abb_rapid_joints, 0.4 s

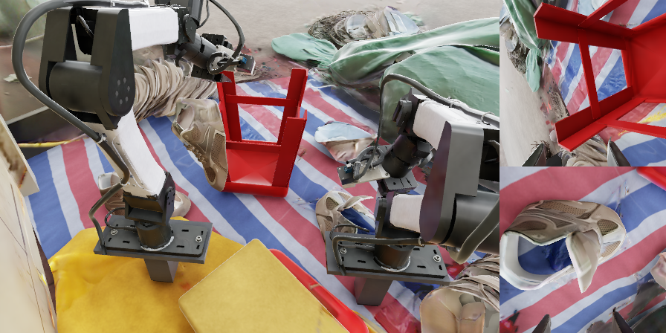R joints -8 46 25 -54 -10 -114, 155 -225 199, 29 13 -95, 91 28 32, 46. L joints -7 75 60 -29 22 99, 364 127 359, 63 -44 -64, -62 21 -75, 45. Camera -415 0 734, 75 7 -66, 10 -100 0
T_ROB_R: MoveAbsJ [-8.0,46.2,25.5,-53.7,-9.7,-113.9], vmax, fine, tool0;
T_ROB_R: g_MoveTo 46.2;
T_ROB_L: MoveAbsJ [-6.5,75.2,59.8,-28.7,21.6,98.6], vmax, fine, tool0;
T_ROB_L: g_MoveTo 44.7;

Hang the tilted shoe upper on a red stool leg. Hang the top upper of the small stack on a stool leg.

T_ROB_R: g_MoveTo 45.0;
T_ROB_L: MoveAbsJ [-17.3,84.9,68.9,-31.6,11.1,90.0], vmax, fine, tool0;
T_ROB_L: g_MoveTo 44.8;
